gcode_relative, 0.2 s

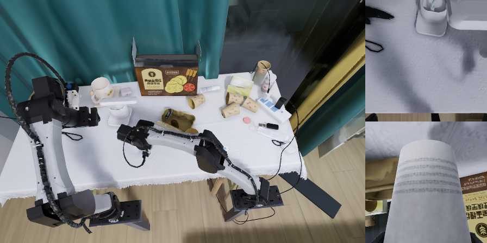R 324 96 132, 70 -27 -66, 47 87 14, 70. L 275 341 321, 47 -1 -88, 0 -100 1, 93. Camera -146 13 914, 53 -3 -84, -10 -100 -2

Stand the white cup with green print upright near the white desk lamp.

T1 G91 G1 X0.4 Y6.6 Z-10.8 A-1.8 B0.7 C2.1 S68.1
